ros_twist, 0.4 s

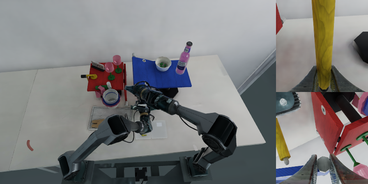R 354 -8 215, 70 31 -65, -2 91 42, 18. L 389 -60 39, 96 -5 -27, -5 -100 0, 17. Camera -123 11 916, 54 -3 -84, -4 -100 1

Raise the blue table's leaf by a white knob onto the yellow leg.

right_twist: {linear: {x: 0.001, y: 0.013, z: -0.042}, angular: {x: 0.03, y: -0.02, z: -0.01}}
right_gripper: {position: 0.000}
left_twist: {linear: {x: 0.002, y: -0.001, z: -0.005}, angular: {x: 0.00, y: 0.00, z: 0.00}}
left_gripper: {position: 0.000}
